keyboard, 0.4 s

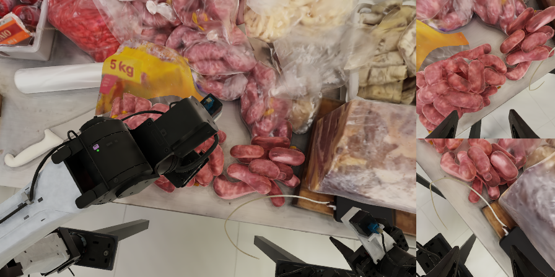R 285 609 -56, -38 81 44, 75 -1 66, 60. L -40 537 100, 23 94 24, 72 0 -70, 60. Camera 777, 1 98 22, 100 -1 0

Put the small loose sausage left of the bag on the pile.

esc
